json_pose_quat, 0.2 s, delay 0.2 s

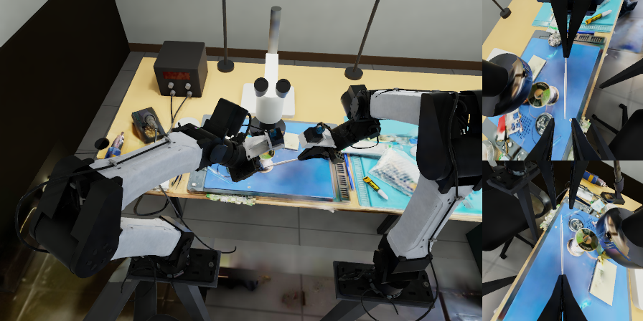R 280 -54 88, -11 75 -65, 91 34 24, 2. L 233 63 107, 40 -52 -76, -90 -36 -23, 26. Camera -236 63 722, 61 5 -79, 9 -100 0
{"right": {"position": [0.280, -0.054, 0.088], "rotation": [0.268, -0.477, -0.774, -0.318], "gripper": 0.002}, "left": {"position": [0.233, 0.063, 0.107], "rotation": [0.096, 0.754, -0.556, 0.336], "gripper": 0.026}}

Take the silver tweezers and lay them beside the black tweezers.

{"right": {"position": [0.280, -0.054, 0.089], "rotation": [0.268, -0.478, -0.774, -0.317], "gripper": 0.000}, "left": {"position": [0.233, 0.054, 0.114], "rotation": [0.112, 0.740, -0.562, 0.352], "gripper": 0.027}}
